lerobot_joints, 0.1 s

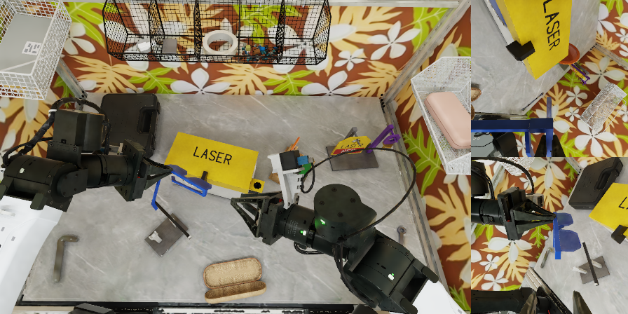R joints 44 63 66 -24 -17 45, 223 -17 349, 43 84 -34, 43 -52 -73, 32. L joints -11 81 86 -61 37 -79, 308 139 296, 32 -68 -66, 71 -29 64, 4. Camera 66 -2 834, 46 -1 -89, 1 -100 1
{"right_j1.pos": 44.0, "right_j2.pos": 63.0, "right_j3.pos": 65.8, "right_j4.pos": -24.1, "right_j5.pos": -17.3, "right_j6.pos": 44.8, "right_grip.pos": 34, "left_j1.pos": -11.4, "left_j2.pos": 81.5, "left_j3.pos": 86.4, "left_j4.pos": -61.2, "left_j5.pos": 36.8, "left_j6.pos": -79.3, "left_grip.pos": 5}

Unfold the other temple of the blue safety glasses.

{"right_j1.pos": 44.4, "right_j2.pos": 63.6, "right_j3.pos": 66.0, "right_j4.pos": -24.5, "right_j5.pos": -16.9, "right_j6.pos": 44.5, "right_grip.pos": 32, "left_j1.pos": -11.0, "left_j2.pos": 81.7, "left_j3.pos": 86.7, "left_j4.pos": -63.2, "left_j5.pos": 38.0, "left_j6.pos": -78.9, "left_grip.pos": 0}
